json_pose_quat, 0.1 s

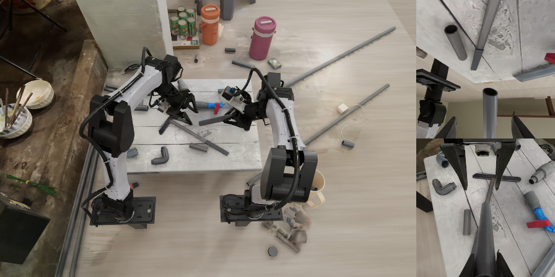R 279 -139 469, 24 70 -67, 92 -38 -6, 21. L 315 -15 427, -23 -57 -79, 93 -36 -1, 53. Camera -178 -49 1177, 47 -3 -88, -3 -100 2
{"right": {"position": [0.279, -0.139, 0.469], "rotation": [0.249, -0.765, -0.500, -0.320], "gripper": 0.021}, "left": {"position": [0.315, -0.015, 0.427], "rotation": [0.180, 0.778, 0.538, -0.271], "gripper": 0.053}}

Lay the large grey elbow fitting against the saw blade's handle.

{"right": {"position": [0.276, -0.174, 0.485], "rotation": [0.225, -0.788, -0.467, -0.331], "gripper": 0.008}, "left": {"position": [0.314, 0.025, 0.430], "rotation": [0.192, 0.826, 0.490, -0.200], "gripper": 0.054}}
